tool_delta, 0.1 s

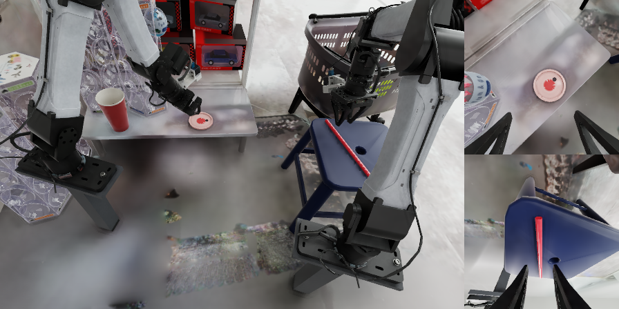R 363 475 520, 8 98 -19, 95 -1 32, 39. L -104 588 668, 29 86 43, 82 0 -57, 95. Camera 690, 7 78 62, 100 -9 0

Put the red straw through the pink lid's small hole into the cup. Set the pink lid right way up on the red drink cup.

R496496500502497498499 L514509524499508501500
